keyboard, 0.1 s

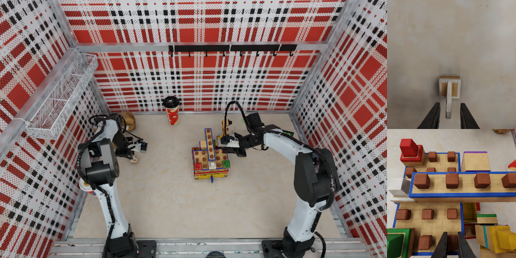R 138 764 507, -72 68 10, -8 -23 97, 13. L -317 845 531, 17 98 -2, -6 -1 -100, 25. Camera 899, 0 77 64, 100 1 0

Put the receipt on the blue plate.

R> x13 L> f3 x1
